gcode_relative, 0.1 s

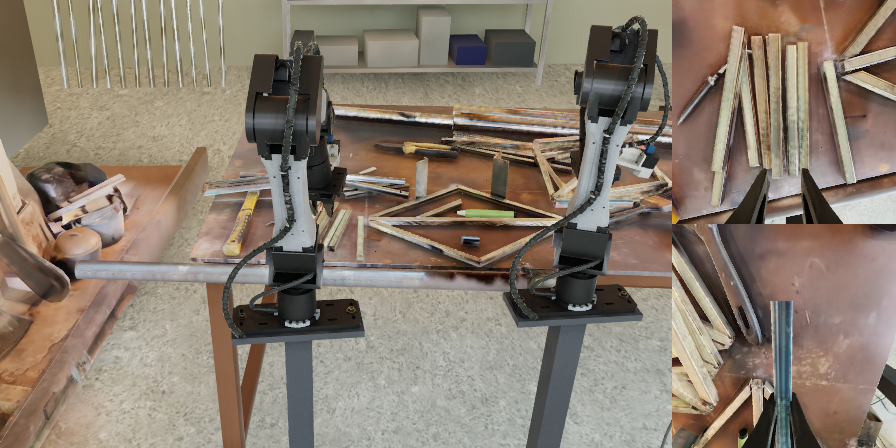R 233 -355 77, 3 -17 -98, -100 7 -4, 11. L 253 169 71, 31 -14 -94, -36 -93 2, 28. Camera -933 259 710, 87 -8 -49, -10 -100 0

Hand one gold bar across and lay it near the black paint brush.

T1 G91 G1 X0.3 Y0.5 Z0.0 A0.0 B0.0 C0.0 S0.0
T2 G91 G1 X0.2 Y-0.2 Z0.4 A0.0 B0.0 C0.0 S26.9
